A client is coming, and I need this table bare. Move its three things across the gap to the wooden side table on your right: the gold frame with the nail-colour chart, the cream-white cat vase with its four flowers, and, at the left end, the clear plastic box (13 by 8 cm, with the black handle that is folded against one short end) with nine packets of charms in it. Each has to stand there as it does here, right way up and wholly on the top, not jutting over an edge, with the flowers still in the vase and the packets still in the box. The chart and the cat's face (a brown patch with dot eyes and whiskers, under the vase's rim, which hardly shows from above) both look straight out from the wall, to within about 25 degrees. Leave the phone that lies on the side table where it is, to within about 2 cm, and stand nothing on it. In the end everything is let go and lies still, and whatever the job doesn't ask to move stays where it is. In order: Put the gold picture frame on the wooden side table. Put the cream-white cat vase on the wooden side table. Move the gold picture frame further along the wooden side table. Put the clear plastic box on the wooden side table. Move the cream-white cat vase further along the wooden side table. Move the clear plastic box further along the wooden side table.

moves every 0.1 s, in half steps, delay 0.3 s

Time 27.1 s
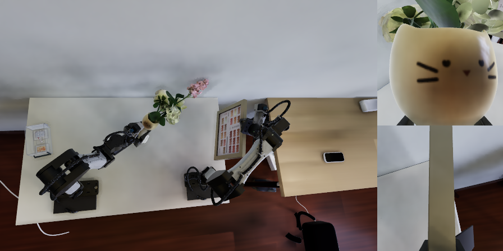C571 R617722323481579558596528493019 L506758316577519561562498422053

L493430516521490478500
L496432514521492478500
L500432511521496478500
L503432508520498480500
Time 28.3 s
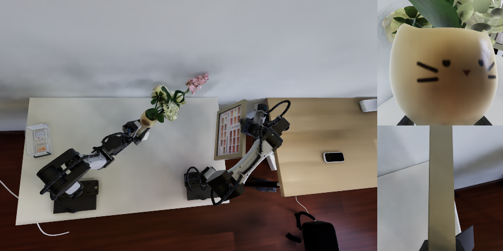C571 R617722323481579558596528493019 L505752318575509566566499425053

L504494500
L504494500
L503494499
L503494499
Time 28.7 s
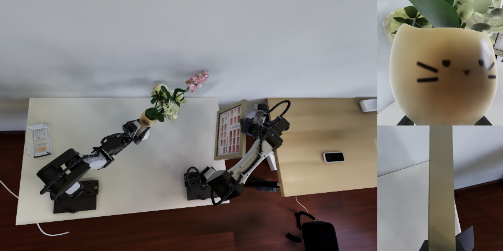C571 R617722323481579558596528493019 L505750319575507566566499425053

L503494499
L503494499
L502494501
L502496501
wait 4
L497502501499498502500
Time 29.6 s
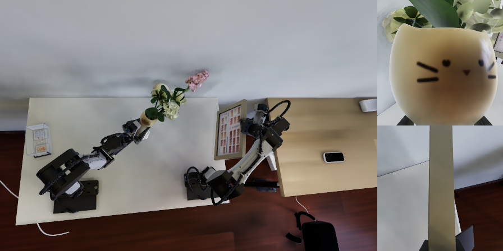C571 R617722323481579558596528493019 L505749319575506566566499425053

L494504504499496502500
L490504507499492502500
L484506511499488502500
L480508515499484502500
L473508521499478502500
L465510524499472502500
L462512527499470502500
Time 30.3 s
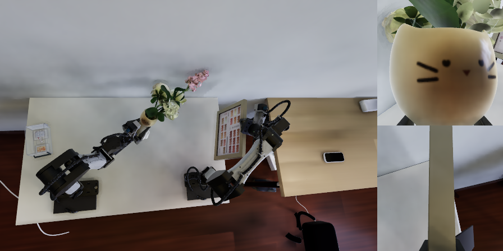C571 R617722323481579558596528493019 L505749319574505567567499426053

L457512529500466500500
L454514530500464500500
L451516531500462500500
L449520530499460502500
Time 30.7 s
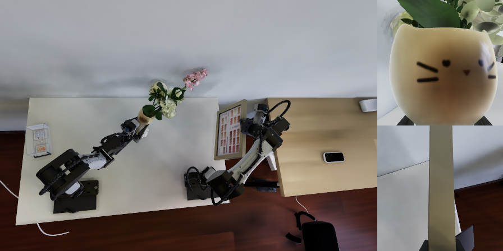C571 R617722323481579558596528493019 L502749322569505573573499431053

L448524529499460502500
L447528531497458503500
L444532532497458503500
L444534532496458505500
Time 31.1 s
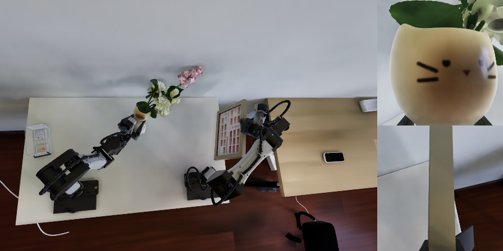C571 R617722323481579558596528493019 L498747326558503581581500442053

L446534533497458503500
L448534534497458503500
L448532534497458503500
L447532531497458503500
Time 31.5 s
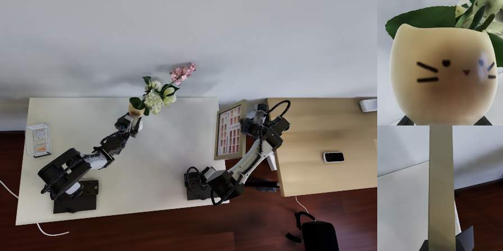C571 R617722323481579558596528493019 L493748329545502589589500455053

L448530527495460502500
L449532526495462502500
L451534522494464504500
L453538521494466504500
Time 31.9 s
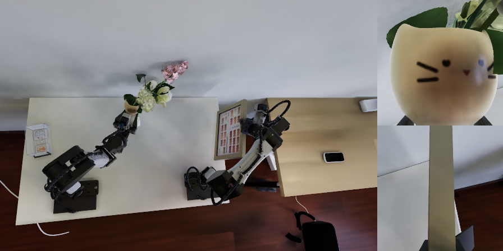C571 R617722323481579558596528493019 L488748334532501595595500468053

L454540519493468506500
L457540518493470506500
L459540514491472505500
L461540513490474507500
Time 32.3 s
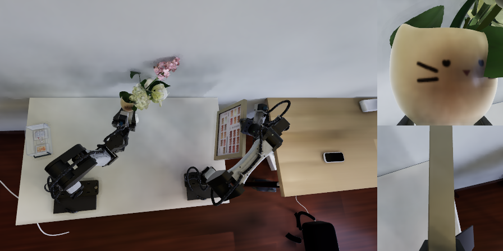C571 R617722323481579558596528493019 L485747337521499598598499479053

L465542511490478507500
L470544508490482509500
L473546507490486509500
L475548506490488509500
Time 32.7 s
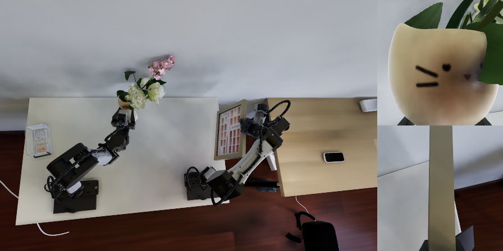C571 R617722323480579558596528493019 L483747338514498599599498486052

L475548506490488509500
L477548507489488510500
L479542504490490509500
L486528502492494508500
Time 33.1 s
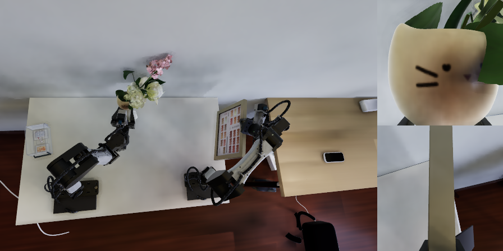C571 R617722323480579558596528493019 L482747339512498599599497488052

L492518499494496504500
L495516498496498505500
L496516498496500505500
L499514497496500505500
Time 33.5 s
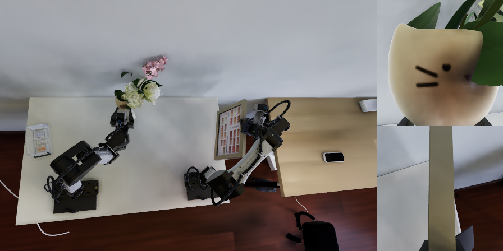C571 R617722323480579558596528493019 L480750340508500600600499492052

L499510497
L499510497
L502510496
L501508498
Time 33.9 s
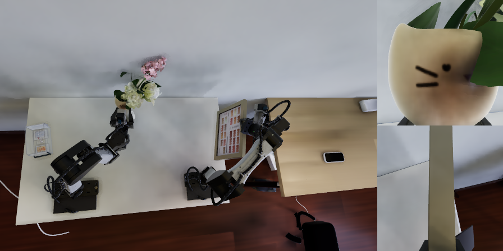C571 R617722323480579558596528493019 L479751340507501600600499493052

L501508498
L501508498
L501506498
L501504498
hold
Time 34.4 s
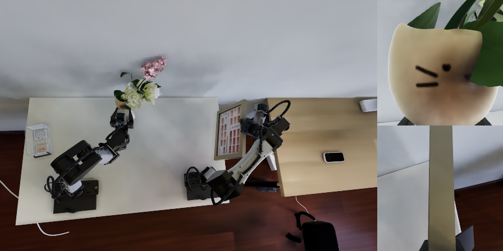C571 R617722323480579558596528493019 L479752340507502600600500493052

hold
hold
hold
hold
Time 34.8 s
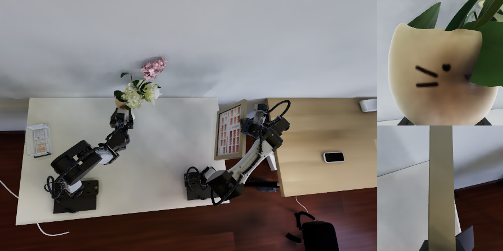C571 R617722323480579558596528493019 L479752340507502600600501493052

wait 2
L503506499
L503514499
L503520499
L501516498
L501508498504502495500
L501512498
L501516498
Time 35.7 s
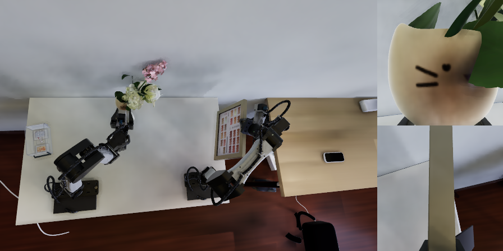C571 R617722323480579558596528493019 L479756340507504600600502493052

L501520498
L499520497
L499522497
L498520495
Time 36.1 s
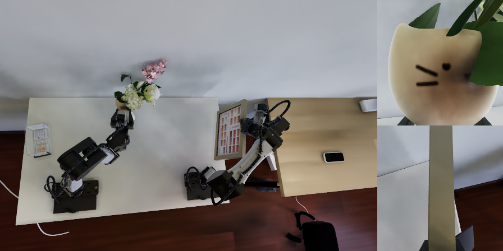C571 R617722323480579558596528493019 L479755340507501600600500493052

L500520491495500502500
L498520484492500503500
L501518478492500503500
L499518473492500503500
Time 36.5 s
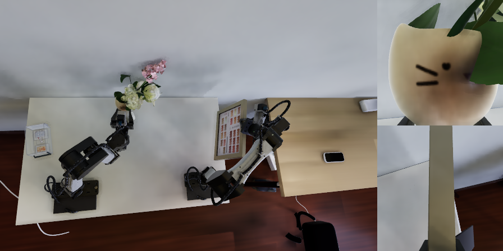C571 R617722323480579558596528493019 L479755340507500600600500493052

L498516466491500505500
L498516460491500505500
L499516458490500507500
L498516460489498506500
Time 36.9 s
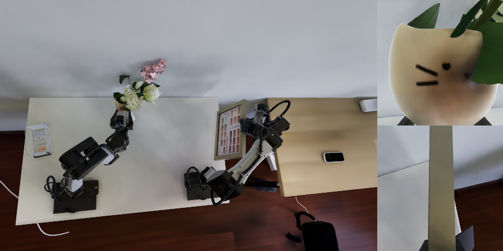C571 R617722323480579558596528493019 L478755338507499600600498493052

L498516460489498506500
L497516463489498506500
L496516465490498507500
L495518467490498507500
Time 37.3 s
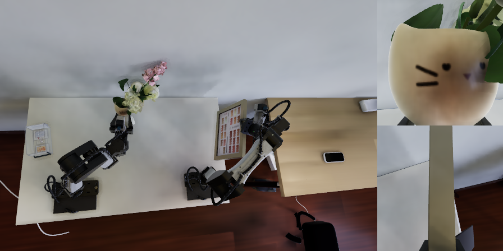C571 R617722323480579558596528493019 L479755333507500600600498493052

L494518469490498507500
L494518473490498507500
L495520476492498508500
L495518482492498508500
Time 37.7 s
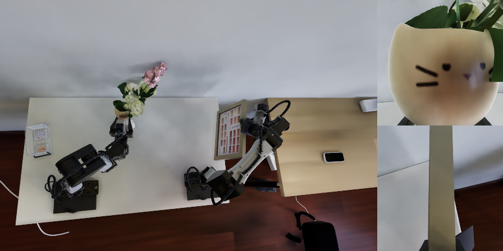C571 R617722323480579558596528493019 L479755329508502600600498492052

L496518485492498508500
L495518487492498508500
L497518488492498508500
L496518489492498508500
